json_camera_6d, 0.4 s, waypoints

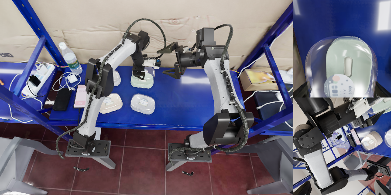R 67 -149 699, -86 -2 51, 30 79 54, 92. L -20 -147 948, 21 45 87, -11 89 -44, 88. Camera 848, 2 -48 -88
{"right": {"position": [0.067, -0.149, 0.699], "rotation": [0.411, -0.614, 0.674, 0.299, 0.789, 0.537], "gripper": 0.092}, "left": {"position": [-0.020, -0.147, 0.948], "rotation": [0.972, 0.004, -0.237, -0.111, 0.892, -0.439], "gripper": 0.088}}

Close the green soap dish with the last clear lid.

{"right": {"position": [0.067, -0.149, 0.699], "rotation": [0.409, -0.615, 0.674, 0.298, 0.788, 0.539], "gripper": 0.093}, "left": {"position": [-0.028, -0.133, 0.952], "rotation": [0.980, 0.012, -0.199, -0.110, 0.864, -0.491], "gripper": 0.077}}
